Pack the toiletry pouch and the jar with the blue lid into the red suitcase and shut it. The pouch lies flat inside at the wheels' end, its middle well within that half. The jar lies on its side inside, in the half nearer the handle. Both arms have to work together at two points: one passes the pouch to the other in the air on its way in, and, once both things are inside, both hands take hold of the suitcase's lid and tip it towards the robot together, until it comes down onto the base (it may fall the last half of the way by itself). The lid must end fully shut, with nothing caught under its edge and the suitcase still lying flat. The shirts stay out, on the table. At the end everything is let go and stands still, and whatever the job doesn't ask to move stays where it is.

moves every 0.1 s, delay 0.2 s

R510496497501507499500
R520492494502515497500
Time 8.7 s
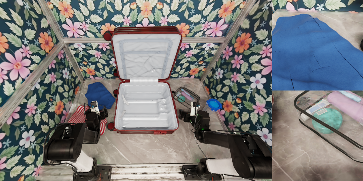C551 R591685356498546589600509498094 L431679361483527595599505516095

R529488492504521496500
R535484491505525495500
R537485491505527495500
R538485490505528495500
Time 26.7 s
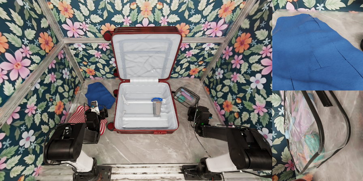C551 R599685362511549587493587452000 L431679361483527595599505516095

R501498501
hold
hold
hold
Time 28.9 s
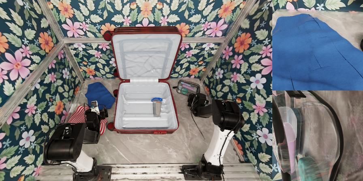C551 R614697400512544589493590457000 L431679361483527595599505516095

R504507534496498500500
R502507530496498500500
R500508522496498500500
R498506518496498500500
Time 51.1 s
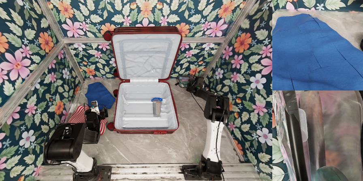C551 R620693432512554583492584446057 L431679361483527595599505516095

R500462511511499499460
R500463511511499499469
R501466510510499500472
R500467510510500500473
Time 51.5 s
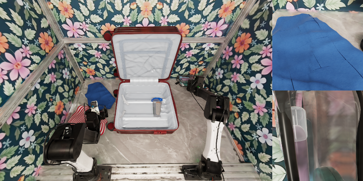C551 R620692432511554583493584446043 L431679361483527595599505516095

R500467510510500500473
R499467510510499500490
R500468510510500500490
R500468510510500500490
R500468510510500500490
R501468510510500500490
R501468510510500500490
R501468510510500500490
R500468510510500500490
R500456500510500500490
R500444491510500500490
R500439486510500500490
R497439479510499500476
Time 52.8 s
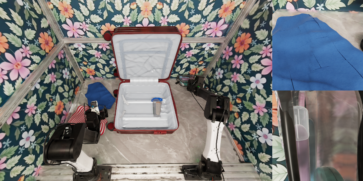C551 R620691432511553584494585447041 L431679361483527595599505516095

R495443475509498500478
R495451472508498500478
R493450463509498499478 L503486498502505506500
R491447453510498499490 L507472496504511512500
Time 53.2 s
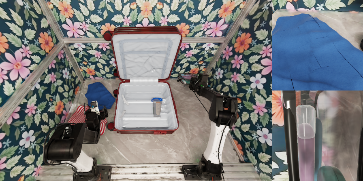C551 R618678424511551586493586450037 L431679361483527595599505516095

R490449452510498499490 L509465495505514515500
R490448459512498498490 L509468494503514516500
R491451465513498498490 L510481493500513515500
R493465474510498499490 L509493494497511512500
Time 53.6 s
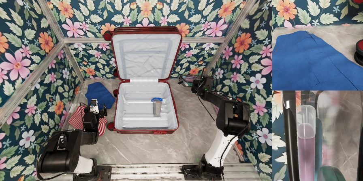C551 R615668409510550586493587451037 L432669360488518598599512509095

R492470472509497499490 L508491495498511512500
R490471470508497499490 L508487495498511512500
R488470462508497499490 L509480496500512513500
R491470471508498499490 L508481498501510511500
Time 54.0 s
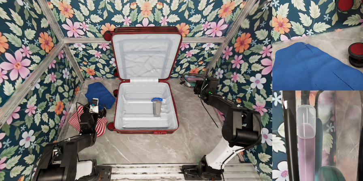C551 R613660400510544589494590456037 L434663359497516599597524500095

R490469471508498499490 L508481499501510511500
R488474469507497499490 L509481499501511512500
R486478461506497499490 L509474498502512513500
R489482469505497500490 L508477499503510511500
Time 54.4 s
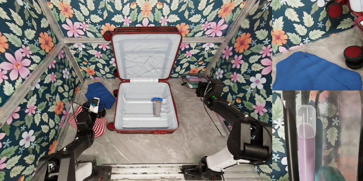C551 R611651390510540591495592461037 L436658357504514599594534491095

R482483472504496500490 L512479498502511512500
R475486472503494501490 L516483496501513513500
R471492469501493501490 L516481496502513514500
R465494472501491502490 L521480495504513514500
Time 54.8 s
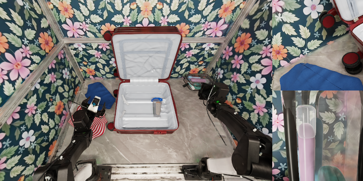C551 R608644380509535593496594466037 L439651356513512599588545483095

R461497477501490503490 L526485494504514515500
R458501480500490503490 L529489494503513514500
R456506483499489503490 L532489494503514514500
R455506486499489504490 L532488494504513514500
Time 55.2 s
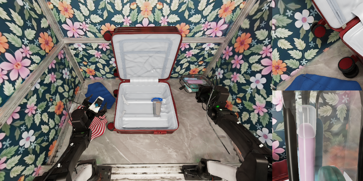C551 R597640372501533595497595467037 L444646355522511597579556476095

R455506488500489504490 L531489494504512514500
R466506491500491503490 L524491495504509511500
R467505491500492503490 L523491495504509511500
R465503491501492503490 L524490495504510512500
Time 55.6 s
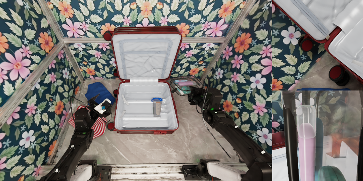C551 R582640369487533593498594466037 L454645353533511594567567468095

R457503489501490503490 L529488494505511513500
R466503490501492503490 L523488495504509510500
R469502491501493503490 L523490495504509511500
R468501492502493503490 L523491495504509511500
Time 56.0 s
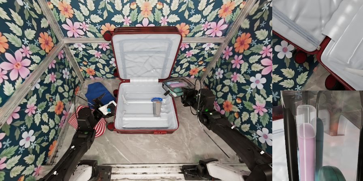C551 R570641367476534591498594465037 L461643351542512590556575464095

R461501492502491503490 L528490494504510513500
R467501493502492503490 L522491495504508510500
R467501496502493503490 L521491496504508511500
R465501497503492504490 L522492496504508511500
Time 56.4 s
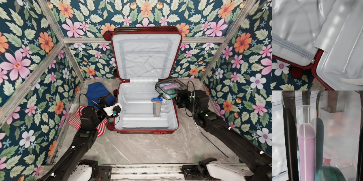C551 R558641363467534588499593464037 L470642349550514586544581461095

R458501497503491504490 L527491495504509512500
R465497498504492504490 L521493496503507510500
R465494499504493505490 L520497497502507511500
R463490499505492505490 L521497497502507512500
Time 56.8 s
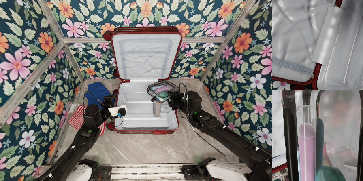C551 R547644361458535583501592461037 L478640347557515581531587461095

R457488499506491506490 L525496496503509513500
R463485499506492506490 L520496497503507511500
R468483501507493506490 L517497497502506510500
R473483502507494506490 L515498498501505509500
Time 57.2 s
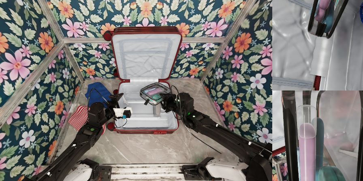C551 R535646358450536579503591460037 L485638346562519576518591462095

R473484502506494506490 L514497498501505508500
R475486501506495506490 L512497499501504506500
R478485501506495505490 L509498499501503505500
R481485501506496505490 L509498499501502505500
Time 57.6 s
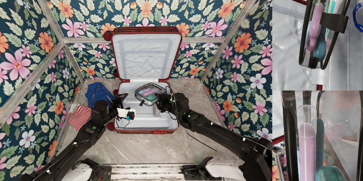C551 R528645358445534576503592460036 L490638345565523572508593463095

R483485502506496505490 L507497499501502504500
R484485502505496505490 L507495500501502504500
R484486502505496505490 L506496500500502503500
R484486501505496505490 L507496500500502503500
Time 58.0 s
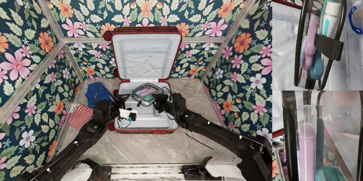C551 R524645357442533574502592461036 L492638344566525571503593464095

R486487501505496504490 L506497500
R489487502505497504490 L504497500
R491487502505498504490 L502496500
R492487502505498504490 L502496501
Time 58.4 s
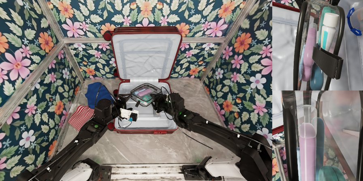C551 R521645357441533573502592461036 L494638344567526569500594465095

R492487502505498504490 L502495501
R492487502505498503490 L502495501
R493488502505498503490 L501496500
R495491501504498502490
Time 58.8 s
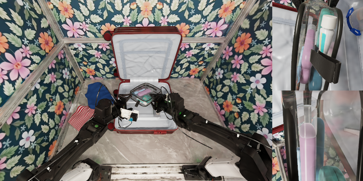C551 R521644357440532573502592461036 L494638344567526569500593465095

R498494501503499501490
hold
hold
R501502500
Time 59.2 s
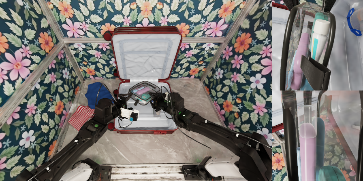C551 R519641357438527574499594465036 L494637344567527569500593464095

R501502500
R501502500
R501502500
R501502500
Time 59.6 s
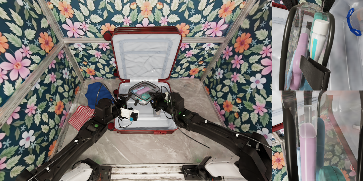C551 R519641357438527574500594465036 L494637344567527569500593464095

hold
R501502500
R501502500
R501502500
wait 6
L505501505
L509503509
L512505514
L512506516
L512502517
L512499516503499498500
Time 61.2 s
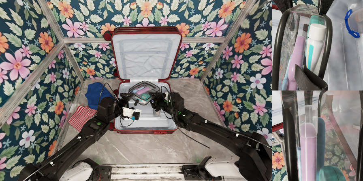C551 R519641357438527574500594466036 L497640346567529568498593463095

L512495516503499498500
L511494514503499498500
L509494513502499498500
L505495509
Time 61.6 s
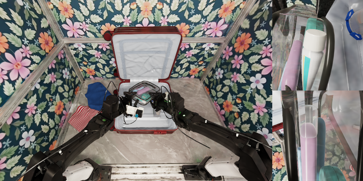C551 R519641357438527574500594466036 L501641350567529568497593463095

L504497508
L505498508
L507498509
L507498509
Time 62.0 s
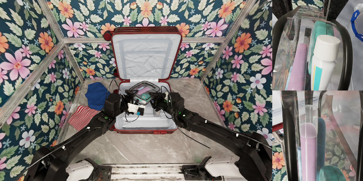C551 R519641357438527574500594466036 L503640353567528569498593464095

L505498508
L503498506501499498460
L501499504501499498460
L501499503500499498460
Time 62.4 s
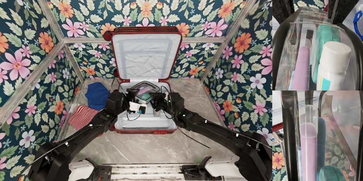C551 R519641357438527574500594465035 L505640355567528569498593464086

L501499502500499498460
L501500502500499499469
L501501501499499499479
L500501501500499499481
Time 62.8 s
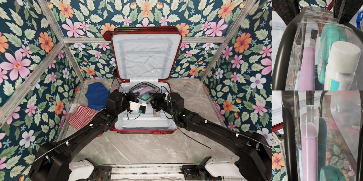C551 R519642357438528573500593464035 L505639355567527569498594465036

L500501501500499499482
L500500501499500499482
L500500500
hold
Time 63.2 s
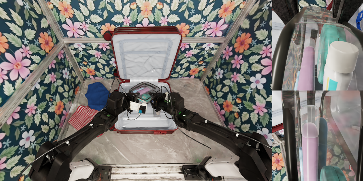C551 R519642357438528573500593464035 L505640355567527569498594465034

hold
hold
R499499500501500500536
R499499500501500500536
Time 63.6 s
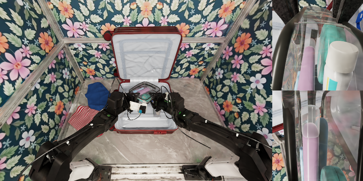C551 R519642357438528574500593464035 L505640355567527569498594465034

R499501499500500500526
R500507498497500499500 L500495500503500500490
R501509498496500499500 L500492500504501500490
R502509498496500499500 L500492500504501500490
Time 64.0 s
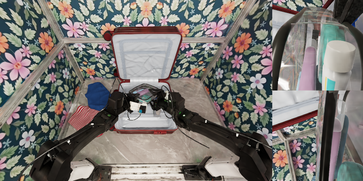C551 R519639358437524574499595469070 L505642355566530569499592461033

R502509498496500499500 L500493500504501500490
R512505488496501498500 L500493500504501500490
R521500478497501498500 L500493500504501500490
R527495472 L500493500503501499490
R531487474502501497500 L496498503499495503490
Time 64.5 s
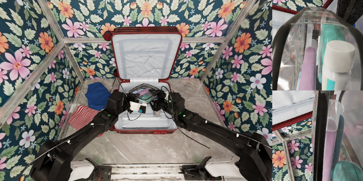C551 R520641356438526574500594467070 L505642356566530569499592462033

R533487478504501493500 L491503506495489508490
R533492488507501487500 L486507509491483512490
R534495497510502482500 L483510510489480515490
R531497505512502479500 L481515511487478517490
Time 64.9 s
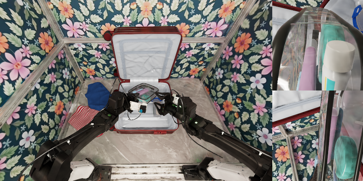C551 R528634348438524575501596471070 L504642357562532571497592461033

R530497508513502477500 L478523512484477518490
R529492509515501476500 L476531511482476519490
R529486509517501476500 L474534509481475519490
R528479509519500477500 L474537508481475518490
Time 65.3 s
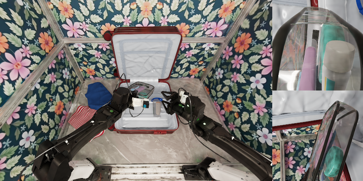C551 R538632349445525580518597482070 L501640360545543578493589455033

R528475510520500477500 L474538508481475517490
R527472510520500478500 L475546509482477514490
R526472509519500479500 L476551508483478512490
R518476506515500484500 L479544503486483509490
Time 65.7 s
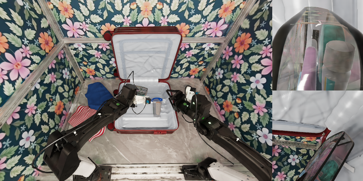C551 R547630352452524584539592496070 L497647365522559578492581441032

R516478505514500486500 L481539501488486507490
R514479505513499487500 L483530501491488505490
R516479506512500488500 L486527503493489505490
R514477505512500490500 L487527503493490505490
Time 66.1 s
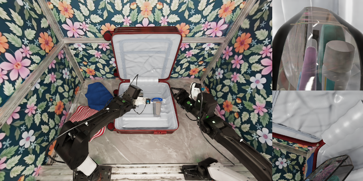C551 R552627354456521587554584507070 L495659366510568572495573432032

R509478503510500493500 L487521502495492505490
R505479501508499496500 L487517501496493504490
R503480501507500499500 L487515500497493504490
R504481501506500500500 L488518500497493504490
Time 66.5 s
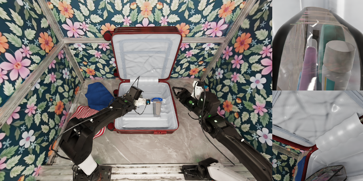C551 R556626355457521588562577512070 L494664367507571570497570429032

R504482501506501501500 L488521500497494505490
R504481501506501501500 L487525499496494505490
R503483501505500501500 L486528497495494506490
R502486501504500501500 L486527496495494506490
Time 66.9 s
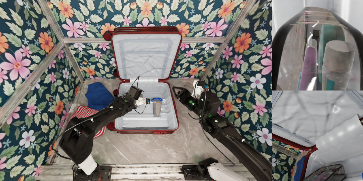C551 R556625355457520588563576513070 L495664368507570571499571430032

R501493501 L486523496495495506490
L486520496495495506490
L486518497495495506490
L486518497495495506490
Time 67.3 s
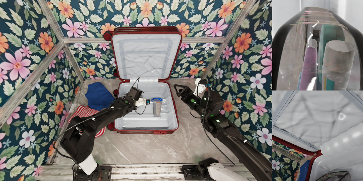C551 R557621356457515589563576517070 L495667368506570571499571429032

R500502500 L486518496495495506490
R500502500 L487517496496495505490
R500502500 L490512495496496504490
R500502500 L493509495497498503490
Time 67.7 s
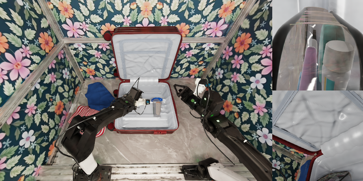C551 R557621356457515589562576517070 L493669369504571570499570429032

L496505496498499502490
R500502500 L497503497
R500502500 L498503497
R500502500 L498503497
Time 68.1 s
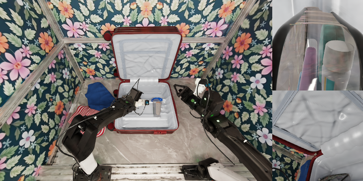C551 R557621356457515589562576517070 L492670368500572569500569428032

R500502500 L499503497
L499503497
R500502500 L499503497
L499502498
L499502498
L499502498
L499502498
L499502498
L499502498
L500502498
L500502498
L499502498
L499502498
L500515493497501501519
L500528487496501501519
L501537484495501500540
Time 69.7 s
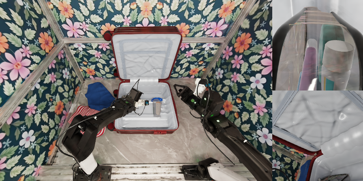C551 R557621356457515589562576517070 L491671368500572569500569428034

L506531490498500498531
L512518500501500495518
L517512506501500493500
L517508509501500492500
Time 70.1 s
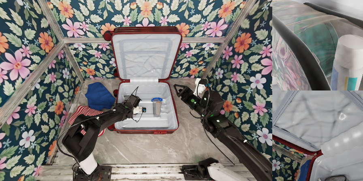C551 R557621356457515589562576517070 L486684360494579561495561421078

L517508509500500492500
L516507505499500492500
L516506501499500493500
L515502493499499493500
